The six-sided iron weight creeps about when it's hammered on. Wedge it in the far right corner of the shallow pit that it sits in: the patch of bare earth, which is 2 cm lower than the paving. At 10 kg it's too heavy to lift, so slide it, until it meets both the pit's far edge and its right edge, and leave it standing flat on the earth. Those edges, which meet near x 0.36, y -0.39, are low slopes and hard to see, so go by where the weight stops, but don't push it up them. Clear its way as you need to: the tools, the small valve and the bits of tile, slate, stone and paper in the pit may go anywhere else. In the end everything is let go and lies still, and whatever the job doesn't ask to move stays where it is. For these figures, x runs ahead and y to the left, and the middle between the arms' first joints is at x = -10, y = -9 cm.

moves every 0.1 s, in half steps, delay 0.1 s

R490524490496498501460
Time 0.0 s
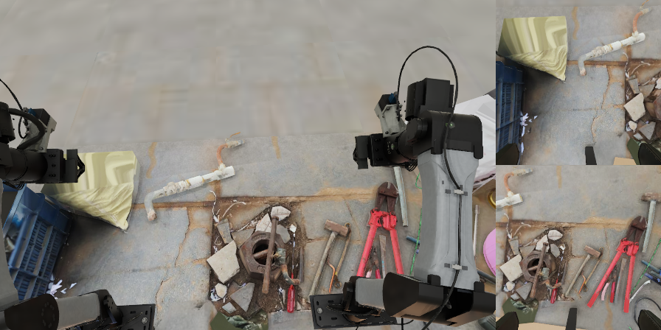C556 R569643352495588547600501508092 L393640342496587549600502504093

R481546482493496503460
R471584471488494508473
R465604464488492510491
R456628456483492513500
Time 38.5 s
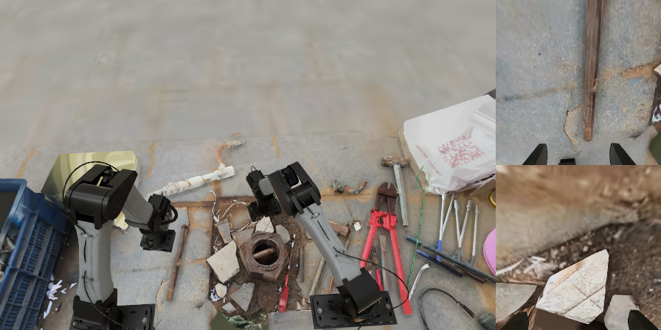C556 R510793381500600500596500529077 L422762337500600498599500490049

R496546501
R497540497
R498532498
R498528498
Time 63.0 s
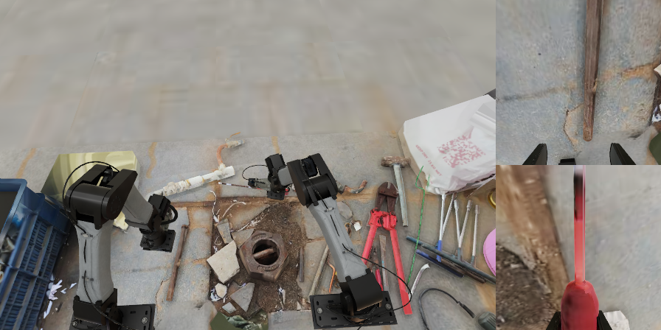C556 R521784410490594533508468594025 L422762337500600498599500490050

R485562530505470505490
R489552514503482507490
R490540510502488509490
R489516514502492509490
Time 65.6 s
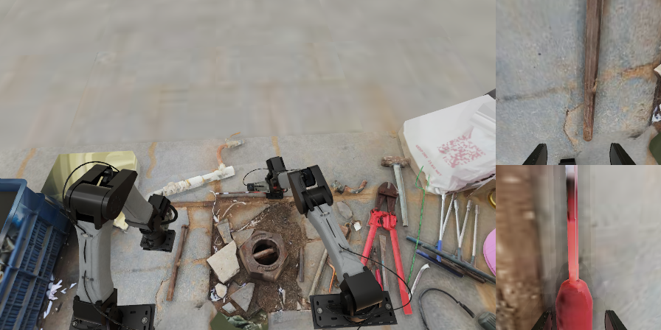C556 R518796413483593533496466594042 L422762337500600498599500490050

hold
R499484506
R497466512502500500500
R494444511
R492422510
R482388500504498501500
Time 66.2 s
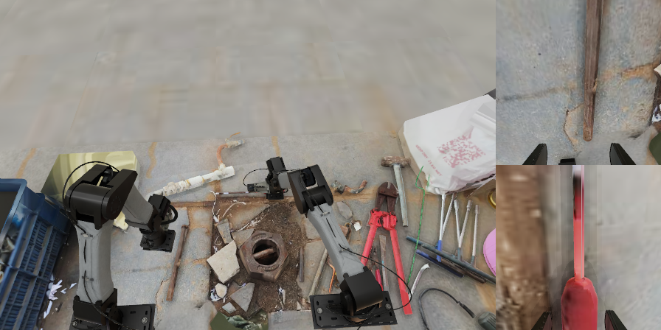C556 R519795411484594531496468595042 L422762337500600498599500490050

R470360496506494501500
R471366465496490499500
R473386437488486497500
R470426381474480496500
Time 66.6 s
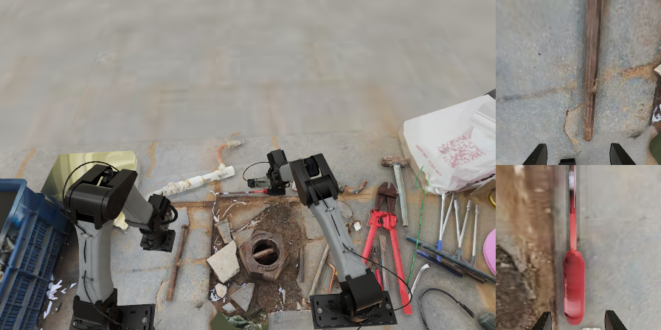C556 R519777407484595528494471595042 L422762337500600498599500490050

R470456344466474495500
R471474320460470495500
R470476316460468495500
R469472319460470497500
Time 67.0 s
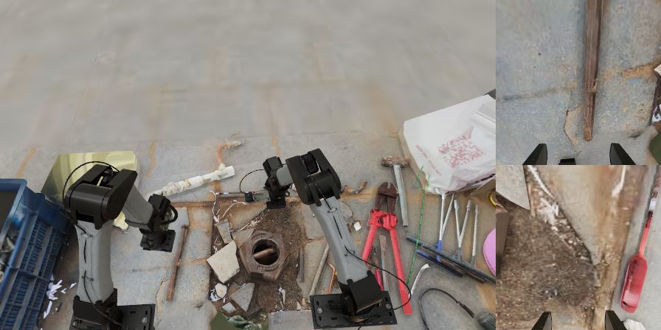C556 R517775379486599504481494598042 L422762337500600498599500490050

R469470321462470498500
R476488325460472497500
R489506326456474495500
R483508388474484498500
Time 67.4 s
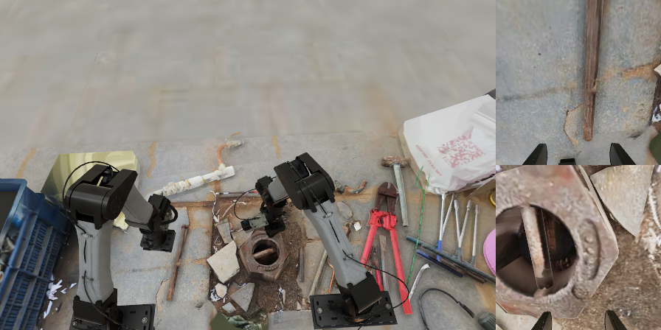C556 R514775351491597479468517593042 L422762337500600498599500490050

R477508444491490504500
R486506472
R498506473
R504504470495498497500
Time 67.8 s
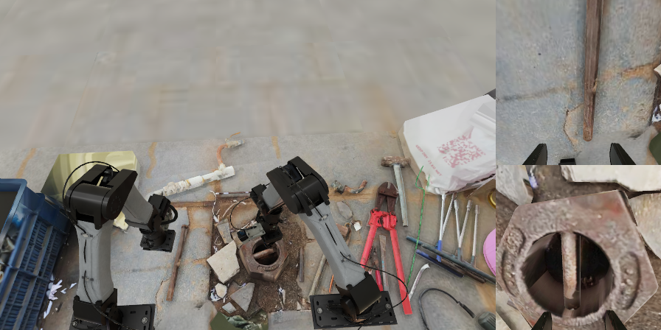C556 R511775348489597477464518592042 L422762337500600498599500490050

R504504470495498497500
R506506471495498497500
R503504476
R503502486
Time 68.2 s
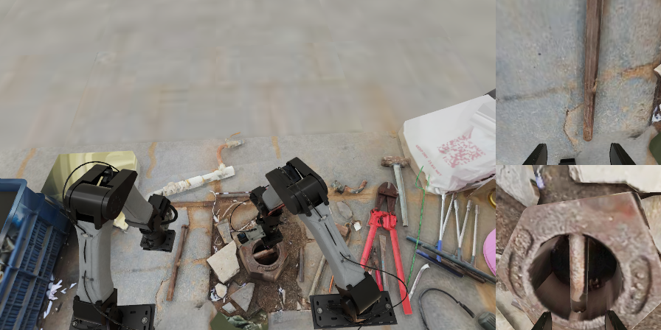C556 R511776345491596475463520591042 L422762337500600498599500490050

R501500494
hold
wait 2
R490516506502502500493
R479532514503504503493
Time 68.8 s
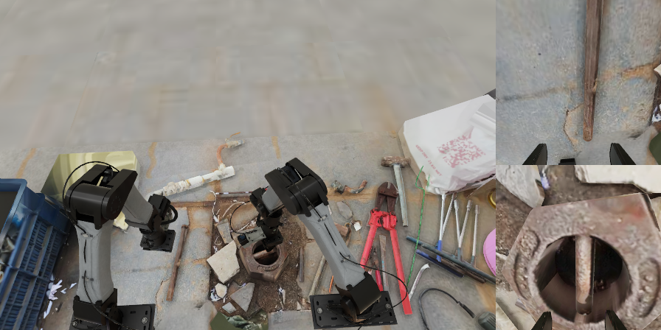C556 R511776344490596475464520591039 L422762337500600498599500490050

R480548506
R484554501
R489550496
R489548496500502500500
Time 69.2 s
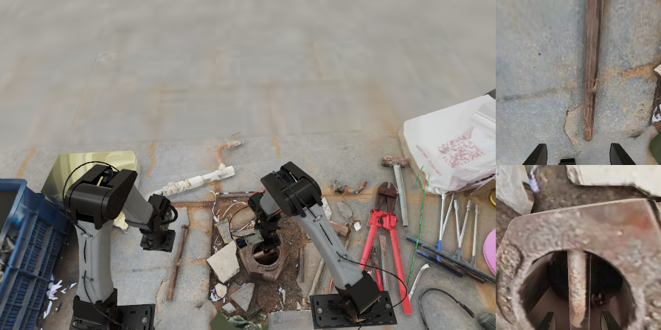C556 R510784343490596475465520591036 L422762337500600498599500490050

R488544497
R488544499
R491542496500502500500
R495542493
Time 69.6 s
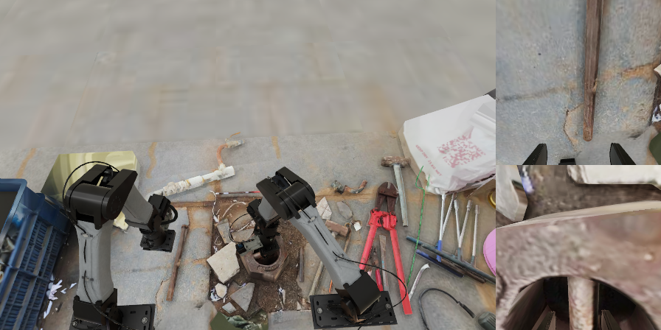C556 R509791340490596475465521591036 L422762337500600498599500490050

R495528497
R495514503
R492506509
R492506509
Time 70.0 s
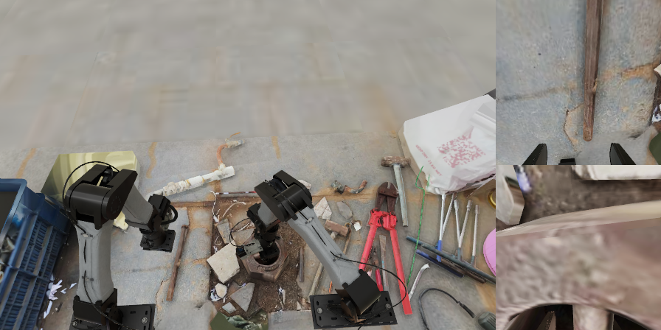C556 R510794339491596474466521592036 L422762337500600498599500490050

R492504509
R492504509
R494504507
R497502505
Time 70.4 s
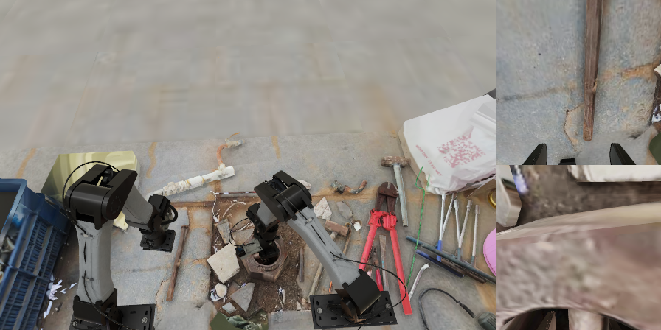C556 R509795340490596475466520592036 L422762337500600498599500490050

hold
hold
hold
R500500500498500498493
R500500500498500498493
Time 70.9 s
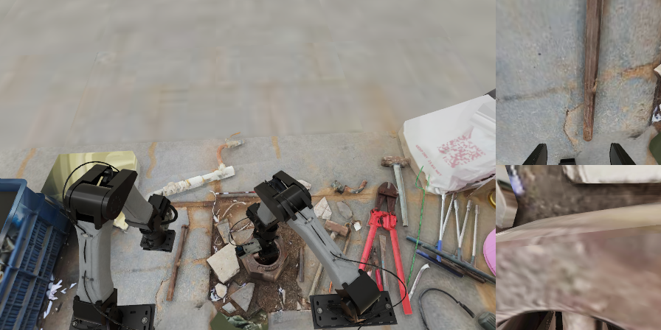C556 R508795340490596475466520592032 L422762337500600498599500490050

R500500502500500500486
R502500498500500500486
R503500497500500500486
R505500497500500498488
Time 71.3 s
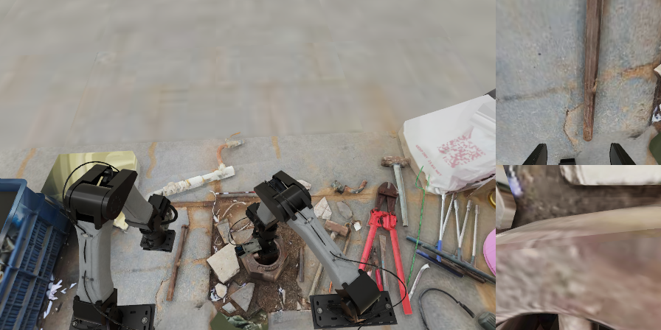C556 R508795340490596475465520592020 L422762337500600498599500490050

R505500497498500498493
R504500499498500498493
R502500500500500498493
hold
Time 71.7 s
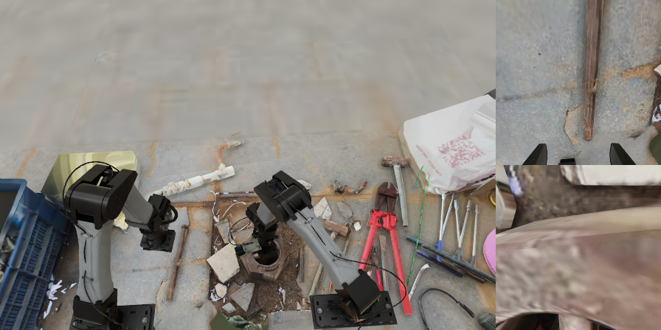C556 R508795340490596475465520592020 L422762337500600498599500490050

R491468561518508502490
R480436621536516506490
R477404663548522506490
R472372705558530508490
R472348735566534508490
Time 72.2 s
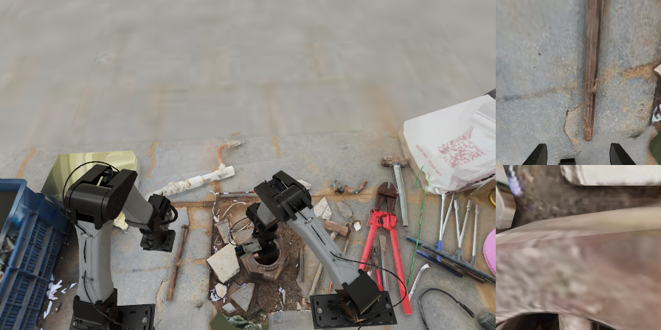C556 R508795340489596476465519592020 L422762337500600498599500490050

R472324764574538508490
R475314777574544510490
R476304790575548512490
R478304794573550512490
R479302796571552513490
R480302801570556515490
R479302806570558517490
R500500500500500500490
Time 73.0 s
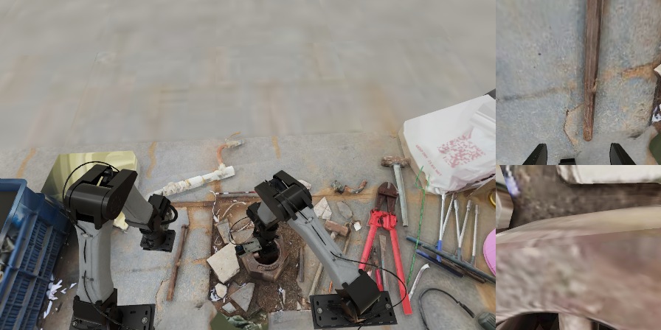C556 R508795341489596476467520592020 L422762337500600498599500490050

R500500500500500500490
R502496511
R503496513
R492466566520510502490
R482436621536518504490
R481404664548524504490
R477372710560532507490
R477348739566536506490
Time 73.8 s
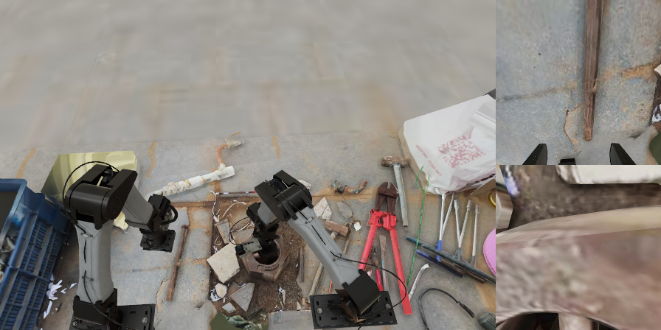C556 R508795341489596476467519592020 L422762337500600498599500490050

R479324768574540508490
R480314780576546508490
R484304793576550510490
R485304796573552512490
R485302798571554513490
R486302802568558515490
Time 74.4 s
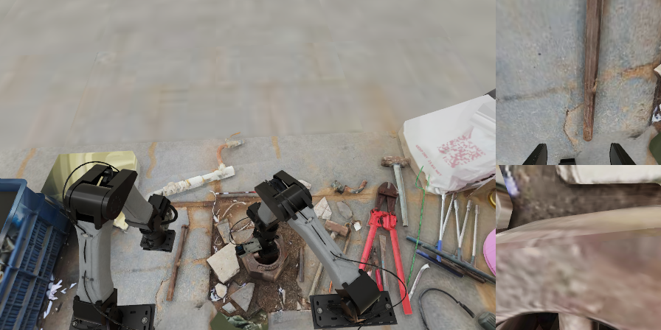C556 R508795341488596476468519593020 L422762337500600498599500490050

R485300806568558517490
R500500500500500500490
R500500500500500500490
R498500502
hold
R493468560520508500490
R487436618538516502490
R483404664551520503490
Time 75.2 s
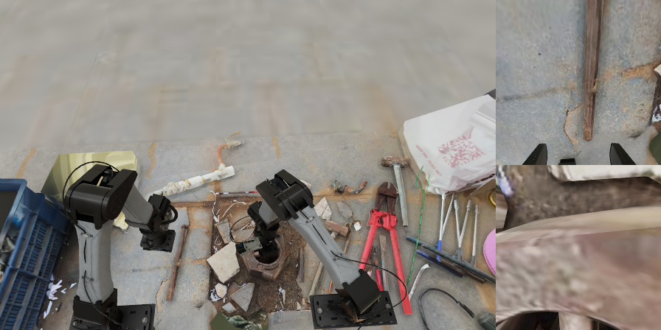C556 R509795342488597477470518594020 L422762337500600498599500490050

R481372711563526501490
R483348742571528501490
R485322771580534501490
R488312784581536503490
R493302797581540503490
R495302800581542505490
R494302802578544507490
R498300804576546508490
R499300809574550510490
R500300813576550510490
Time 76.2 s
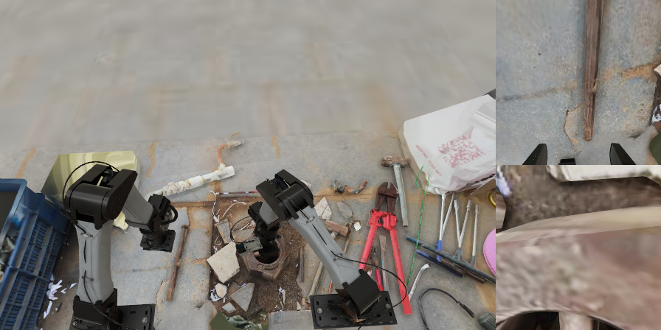C556 R509795342487597478471518594020 L422762337500600498599500490050

R500500500500500500490
R500500500500500500490
R493496503
R497496505
R500498500497502493490
R499498496493502486490
R490466563515508489490
R487434628536516493490
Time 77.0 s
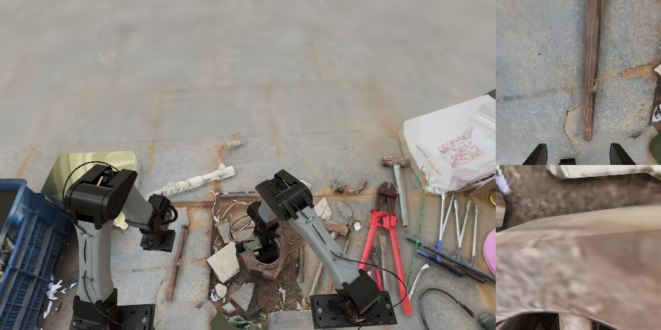C556 R509795342491597476471520593020 L422762337500600498599500490050

R487402675550522496490
R485370720562526495490
R489344751573532495490
R493320781581536495490
R498310794583540495490
R501300807584544498490
R503298810582546497490
R504298812580548499490
R506298812577550502490
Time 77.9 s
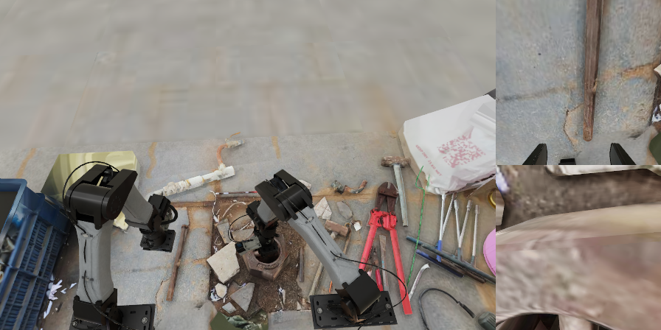C556 R509795343492597477473521594020 L422762337500600498599500490050

R500500500500500500490
R500500500500500500490
R496498501
R501498504
R507470563522510494490
R513442621541518488490
R519410666556522486490
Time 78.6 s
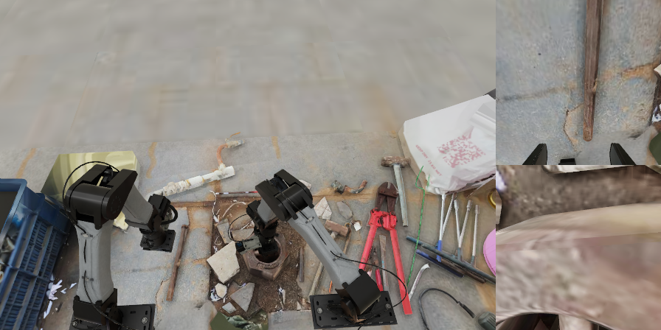C556 R509795343492597477473520594020 L422762337500600498599500490050

R530380713570530480490
R539356744578534478490
R551332775587540474490
R556324788587544474490
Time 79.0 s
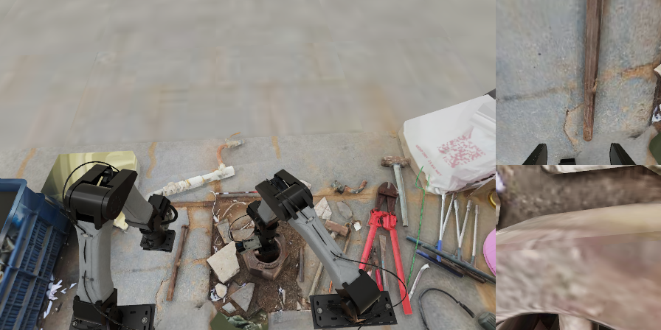C556 R509795343492597478473519594020 L422762337500600498599500490050

R564314802589550474490
R565314805589554476490
R569314807587556478490
R570314812586560480490
R573314816584562479490
R572314812584560479490
R500500500500500500490
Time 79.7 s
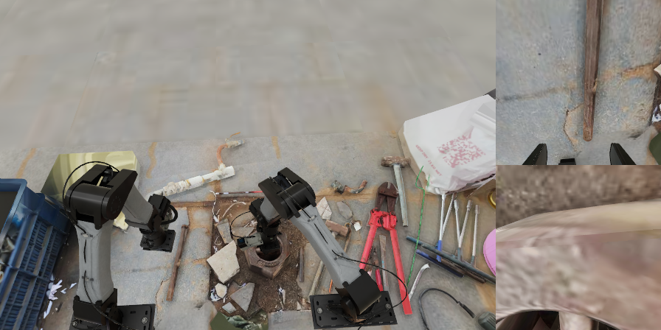C556 R512794346492597479483520597020 L422762337500600498599500490050

R500500500500500500490
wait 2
R497502493496502509490
R496502489492504519490
R495502487488504526490
R491502484487504530490
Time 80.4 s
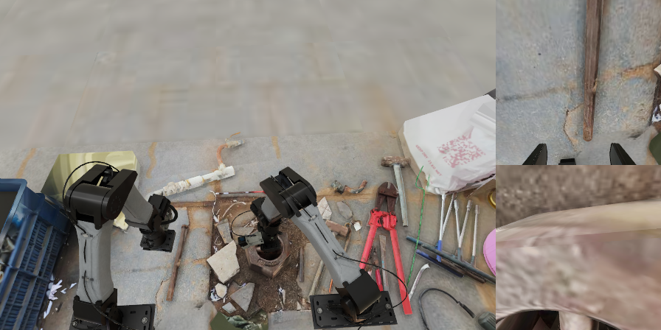C556 R512794346488597478483520597021 L422762337500600498599500490050

R496472546504512521490
R501442611521520515490
R511412658535526508490
R521382705548534506490
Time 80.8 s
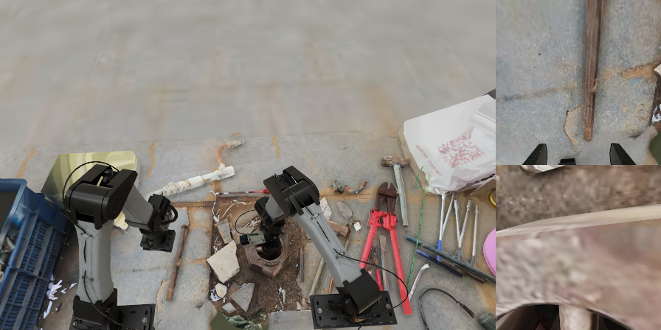C556 R512795346483596477483520596020 L422762337500600498599500490050

R531360736556540504490
R537338764563544503490
R546328778565552502490
R556320790569556501490
R558320789570556499490
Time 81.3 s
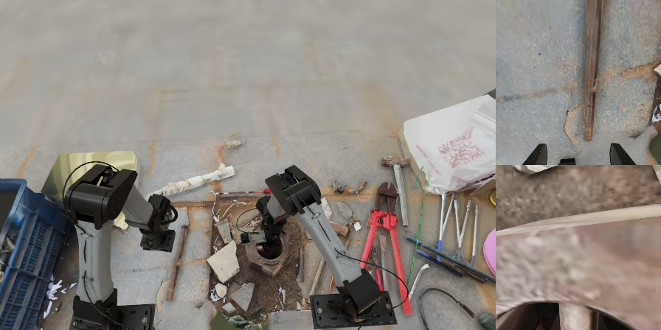C556 R513794347480595477490521597020 L422762337500600498599500490050

R559322785570554499490
R560322781570552497490
R500500500500500500490
R500500500500500500490
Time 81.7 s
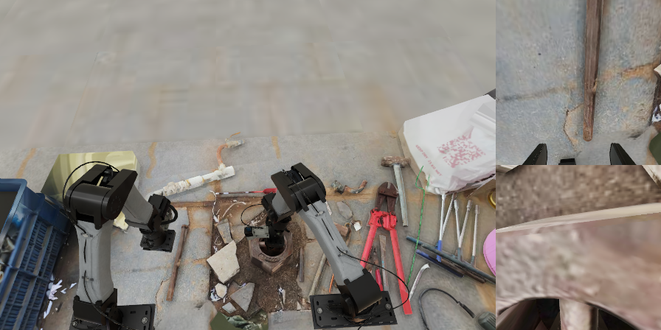C556 R515794350479595479500521598021 L422762337500600498599500490050

R493496505
R494494511
R496494511502502498514
R496494511502502498507
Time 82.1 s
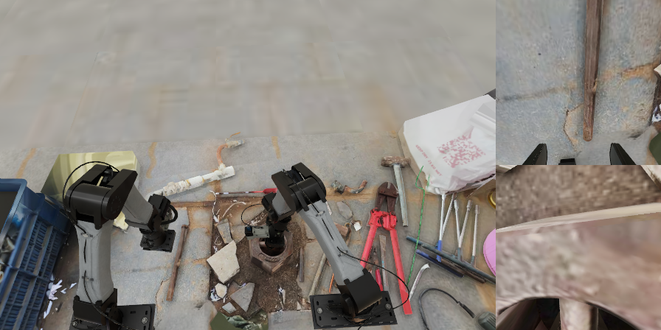C556 R515794350479595479500522598024 L422762337500600498599500490050

R488496510496502499500
R480496506490500500500
R476498505487498501500
R476502499487500505500
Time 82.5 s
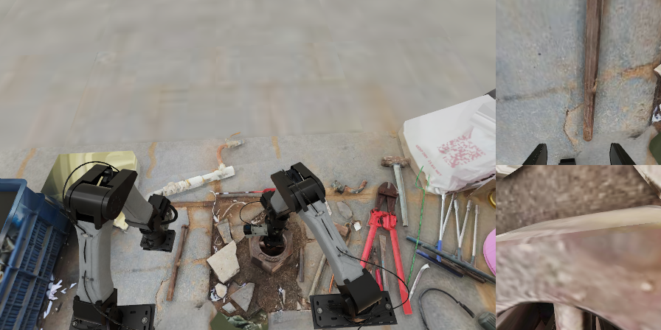C556 R514794350481595475502526596027 L422762337500600498599500490050

R477502501492500507500
R479502504496498507500
R480500506500498508500
R480500506500498508500
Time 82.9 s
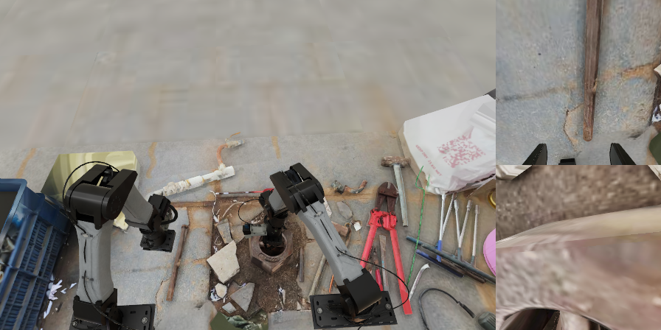C556 R514794349482594471503531595027 L422762337500600498599500490050

R483500504500498508500
R482500506500498508500
R482500506501498506500
R482500506503498507500
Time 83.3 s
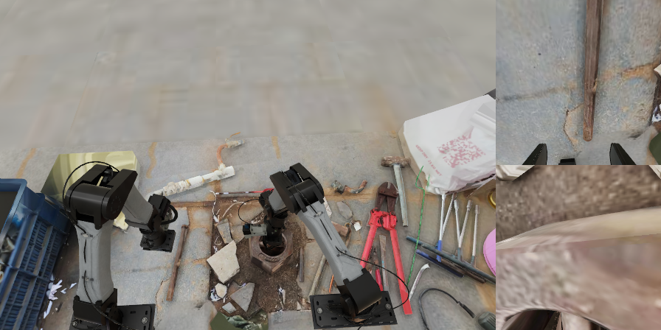C556 R514794349481593470503531595027 L422762337500600498599500490050

R484500507503498507500
R484500507503498507500
R484500507503498507500
R484500507503498507500
R484500507503498507500
R484500507503498507500
R484500507503498507500
R484500507503498507500
R484500507503498507493
R484500507503498507493
R487498505501498504487
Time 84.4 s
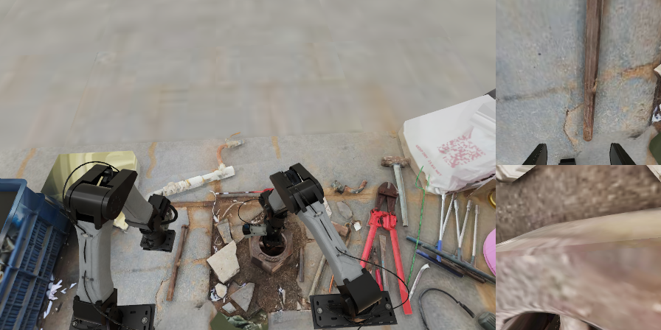C556 R513794350481594470503531595022 L422762337500600498599500490050

R487496503501498506488
R487496503501500504488
R487498503499502504493
R487496503499504504493
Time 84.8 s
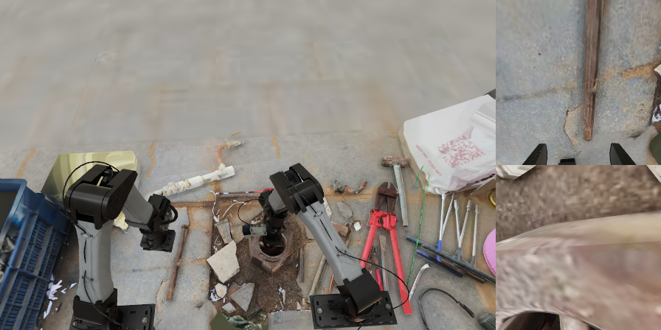C556 R513794350481594470500530595021 L422762337500600498599500490050

R487496503499504504493
R487496503
R494466566516508501490
R500436631533514499490
R511406678546518496490
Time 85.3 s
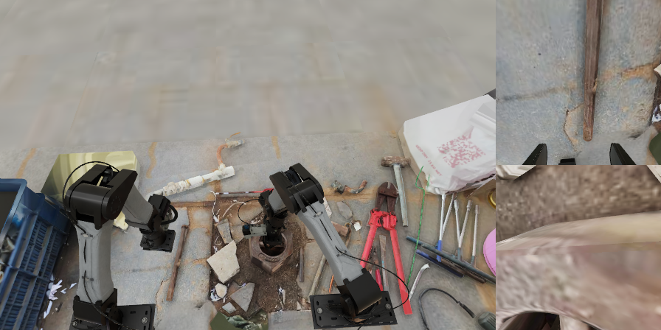C556 R513794350481594470500530595021 L422762337500600498599500490050

R519374725561522493490
R527352753570526490490
R537326784578530490490
R547318796581530487490
R556308809583532483490
R564308812583536483490
R571306816582540481490
R578306820582546481490
R584306821584550481490
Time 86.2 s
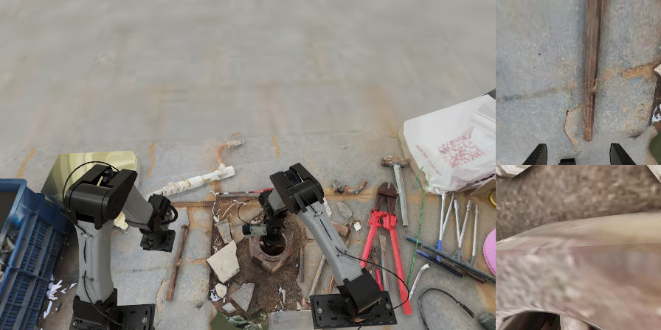C556 R514794351483594470502530595020 L422762337500600498599500490050

R590306820583554483490
R595306819581554483490
R500500500500500500490
R500500500500500500490
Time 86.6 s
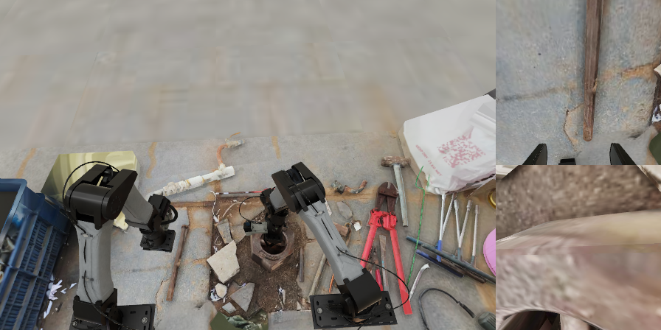C556 R515794352482594471506531595020 L422762337500600498599500490050

R502496509
R506496511
R515460573517514496490
R525424632532524493490
R536390675545530491490
R549358719556538488490
R553342737560542488490
R560326754564546487490
R568318764566552488490
R573312776568560486490
R582310784568566486490
R589308791568574486490
R595304799568580486490
R500500500500500500490
R500500500500500500490
R504496511
R506496511
R508490522511506498490
R510486531521506496490
R525444604537518492490
R542400677550528484490
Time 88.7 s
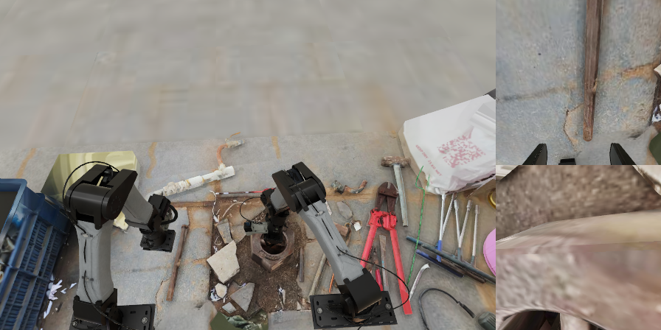C556 R515794352480594474506528596021 L422762337500600498599500490050

R560352736561536481490
R578302795576546478490
R583304796574552477490
R588304801574558477490
R596302805574564477490
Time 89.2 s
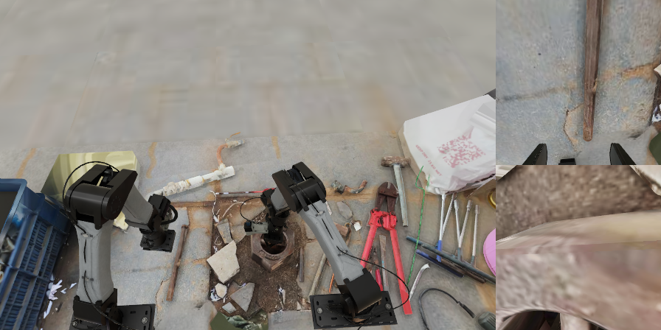C556 R515794352481595474509528596021 L422762337500600498599500490050

R602302806574568479490
R606302805572568479490
R608302804572568479490
R609300800572566479490
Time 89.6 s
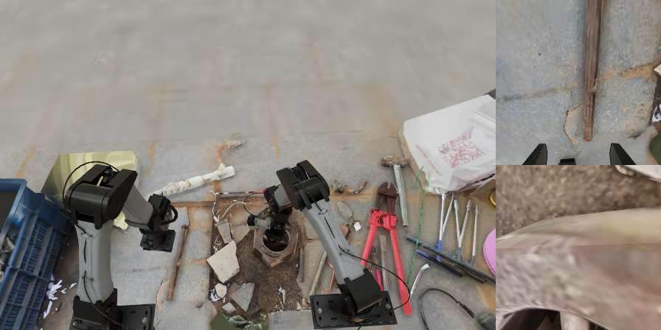C556 R519793356481595475524529593021 L422762337500600498599500490050

R608300797572564479490
R500500500500500500490
R500500500500500500490
R497498503
R499496506
R501492515507506497490
R503488523513508495490
R522442595531520490490
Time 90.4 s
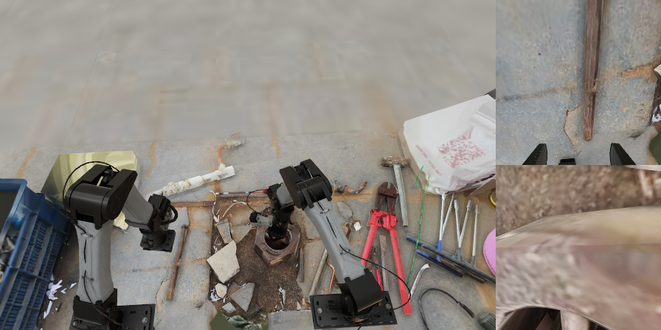C556 R520793357481595476527529592021 L422762337500600498599500490050

R544398665544534485490
R566348723557544482490
R583296778569556482490
R593298780568564480490
R603300782566572479490
R613298790566582479490
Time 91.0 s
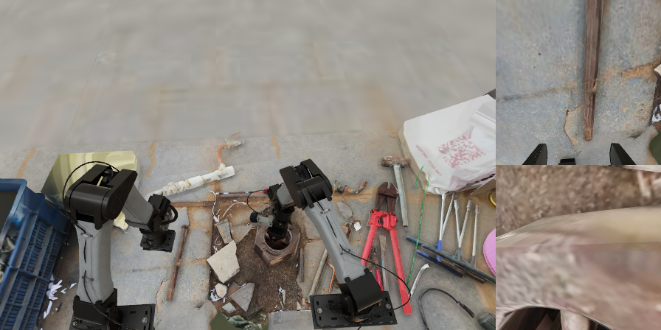C556 R520793357480595477529528591021 L422762337500600498599500490050

R623298794564588477490
R629298794564590477490
R631298792565588475490
R630298788564584477490
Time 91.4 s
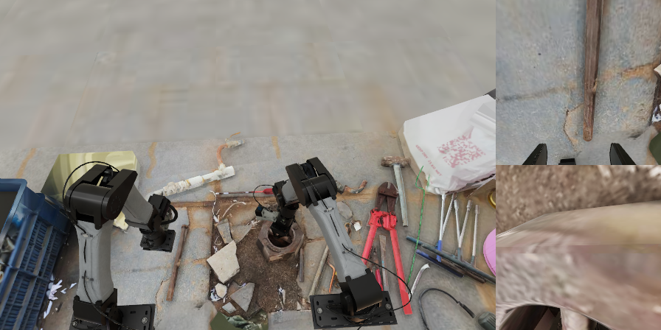C556 R525792361479595477547530583021 L422762337500600498599500490050

R631298786565582475490
R631300782565580475490
R633300782565578475490
R634300781565578475490
